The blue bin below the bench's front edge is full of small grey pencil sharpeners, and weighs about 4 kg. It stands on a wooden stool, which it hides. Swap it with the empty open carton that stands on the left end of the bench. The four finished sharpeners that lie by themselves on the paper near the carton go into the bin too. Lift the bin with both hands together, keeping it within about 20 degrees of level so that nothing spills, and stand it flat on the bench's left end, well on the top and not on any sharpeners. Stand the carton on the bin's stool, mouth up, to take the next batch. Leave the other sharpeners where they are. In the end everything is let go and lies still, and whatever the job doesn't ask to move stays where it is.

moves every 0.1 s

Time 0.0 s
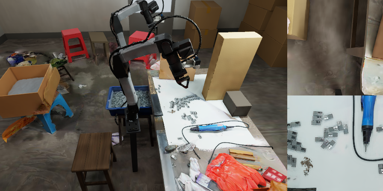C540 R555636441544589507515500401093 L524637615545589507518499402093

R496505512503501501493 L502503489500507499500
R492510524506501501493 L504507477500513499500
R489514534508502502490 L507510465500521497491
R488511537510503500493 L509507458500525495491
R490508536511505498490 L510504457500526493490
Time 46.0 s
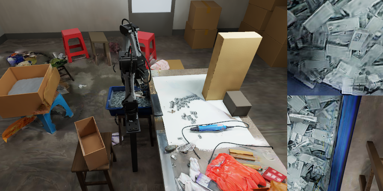C540 R479728498502599512518511402051 L488730552496600503409497458012

R503503495503510497500 L506519491495498495490
R503503493503509497500 L503522495497499496490
R504503494502508498500 L502515498498499497490
R505502496502507498500 L503511497498499496490
R504502496502506498500 L504509496497499496490
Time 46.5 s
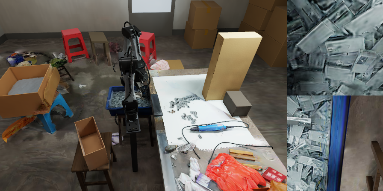C540 R479728497503599514510513401051 L488738551498600501409498458012

R504503494502506498500 L502511498499499497490
R504503494502505498500 L501510501
R504503495502505498500 L501509500
R504502496502505498500 L501507500
R504502496502505497500 L501508500
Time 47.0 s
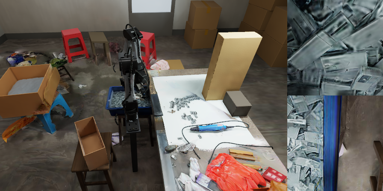C540 R479729496504599515506515401051 L487742551498600501409498458012

R504502496501504497500 L501507501
R504502496501503498500 L502504501
R505502496501503498500 L502501502
R505502496501502498500 L502499502
R505502496500502498500 L501499503
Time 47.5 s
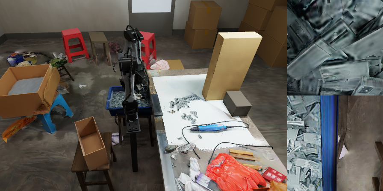C540 R479729495506599516505515401051 L487744550498600500409499458012

R504502498 L501499503
R503501499 L501499504
R502501499 L501499503
R501501498 L501498501
L501498499
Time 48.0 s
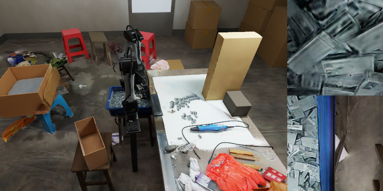C540 R480729495507598516504516401051 L487744551499600501410500457012

L501498499
L501498499
L501498498
L501498498
L501498498
hold
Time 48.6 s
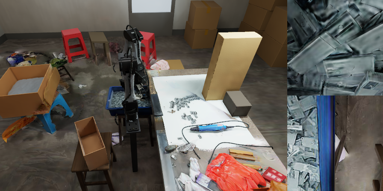C540 R480729495507598516504516401051 L487743551500600501410500457012

hold
hold
hold
R499510505 L500500500499500500537
R499519510 L500500500499500500537
